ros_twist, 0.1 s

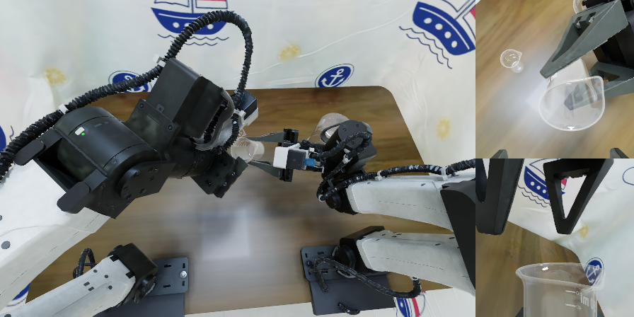R 216 -11 181, 18 98 0, 82 -15 55, 40. L 183 41 222, 36 -44 -82, -76 -64 1, 72. Camera -7 50 607, 43 -8 -90, -8 -100 5

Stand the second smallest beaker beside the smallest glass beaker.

right_twist: {linear: {x: 0.000, y: 0.000, z: 0.000}, angular: {x: 0.00, y: 0.00, z: 0.00}}
right_gripper: {position: 0.000}
left_twist: {linear: {x: 0.000, y: 0.000, z: 0.000}, angular: {x: 0.00, y: 0.00, z: 0.00}}
left_gripper: {position: 0.073}
